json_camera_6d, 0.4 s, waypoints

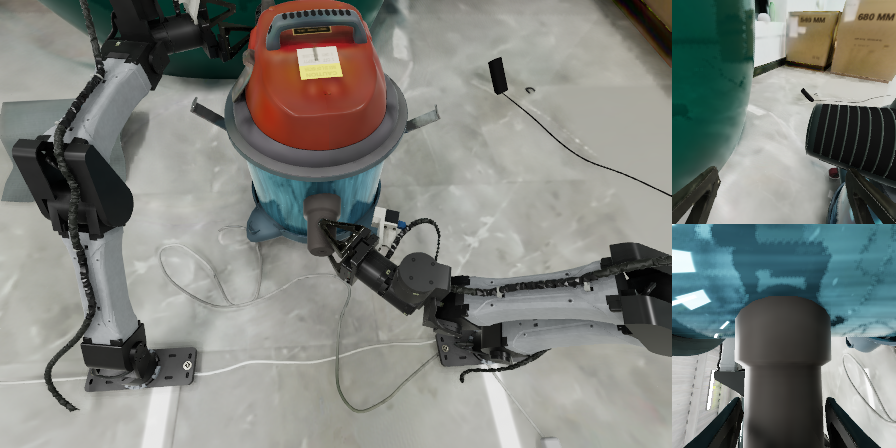R -19 17 574, -78 -56 29, -3 49 87, 61. L -189 -403 643, 83 -42 35, 54 74 -40, 93. Camera 727, 4 -48 -87
{"right": {"position": [-0.019, 0.017, 0.574], "rotation": [0.630, -0.669, 0.395, -0.027, 0.489, 0.872], "gripper": 0.061}, "left": {"position": [-0.189, -0.403, 0.643], "rotation": [0.086, -0.528, -0.845, 0.544, 0.736, -0.404], "gripper": 0.093}}

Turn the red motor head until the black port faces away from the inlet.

{"right": {"position": [-0.018, 0.021, 0.573], "rotation": [0.603, -0.688, 0.405, -0.027, 0.489, 0.872], "gripper": 0.045}, "left": {"position": [-0.170, -0.411, 0.645], "rotation": [0.078, -0.527, -0.846, 0.581, 0.714, -0.392], "gripper": 0.093}}
